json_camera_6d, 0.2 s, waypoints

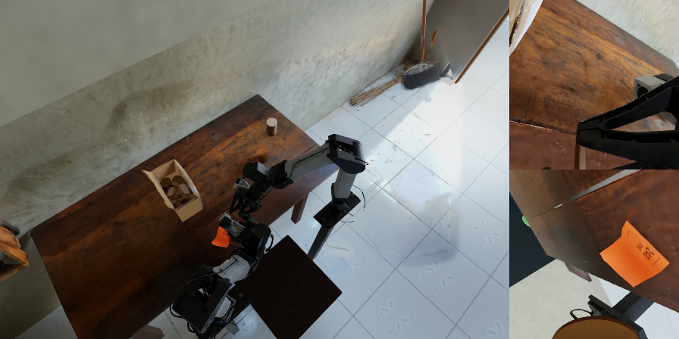R -70 163 1123, -67 71 21, 65 41 64, 48. L -66 176 1105, -38 -57 73, 67 -71 -21, 51. Camera 1147, 0 -54 -84
{"right": {"position": [-0.070, 0.163, 1.123], "rotation": [-0.372, -0.566, 0.736, 0.646, 0.411, 0.643], "gripper": 0.048}, "left": {"position": [-0.066, 0.176, 1.105], "rotation": [-0.635, -0.408, -0.656, 0.672, -0.711, -0.208], "gripper": 0.051}}

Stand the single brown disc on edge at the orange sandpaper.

{"right": {"position": [-0.070, 0.163, 1.123], "rotation": [-0.372, -0.566, 0.735, 0.645, 0.412, 0.644], "gripper": 0.042}, "left": {"position": [-0.069, 0.171, 1.114], "rotation": [-0.637, -0.428, -0.642, 0.684, -0.698, -0.213], "gripper": 0.050}}
